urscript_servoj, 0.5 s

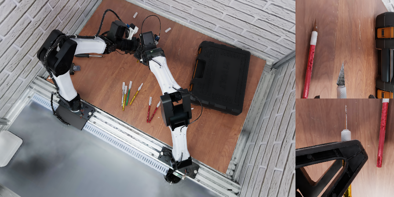R joints 44 131 112 -38 -8 48, 394 117 96, 27 48 -83, 5 -87 -49, 6. L joints -10 108 59 8 34 -46, 445 130 88, 52 -65 -55, 10 -60 80, 46. Camera 11 -130 908, 23 12 -97, 47 -88 0
servoj([0.7740, 2.2861, 1.9461, -0.6554, -0.1430, 0.8362]) # right
rq_move(238) # right
servoj([-0.1745, 1.8890, 1.0251, 0.1405, 0.5851, -0.8108]) # left
rq_move(130) # left

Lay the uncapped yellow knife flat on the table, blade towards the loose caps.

servoj([0.7740, 2.2861, 1.9482, -0.6549, -0.1405, 0.8361]) # right
rq_move(255) # right
servoj([-0.1685, 1.8851, 1.0342, 0.1283, 0.5894, -0.8077]) # left
rq_move(255) # left
